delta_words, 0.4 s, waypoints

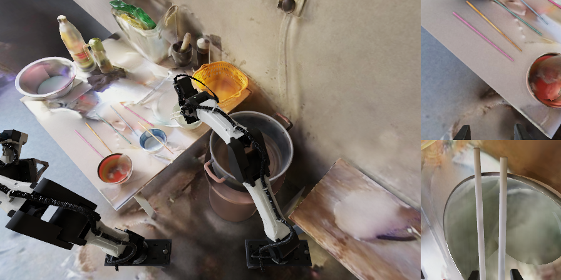R -75 780 613, -16 82 55, 37 57 -74, 24. L -497 652 302, 10 77 64, 99 -11 -3, 34. Camera 877, 2 86 52, 100 -2 0

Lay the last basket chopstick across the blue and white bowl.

R right 15 up 82 near 9 tipaway 4 ccw 2 tipleft 1 open 1 L left 3 down 30 away 44 tipnear 6 ccw 9 tipright 2 open 1
